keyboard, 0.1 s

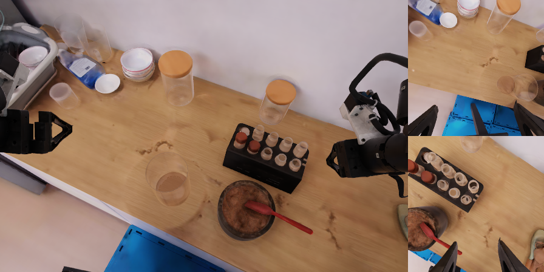R 282 468 202, -5 94 34, 99 1 14, 49. L -292 391 231, 21 82 53, 98 -15 -15, 92. Camera 703, 0 88 48, 100 0 0

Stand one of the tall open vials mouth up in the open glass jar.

R> a3 f9 w9 k1 q2 x1 L> a5 w1 i1 l1
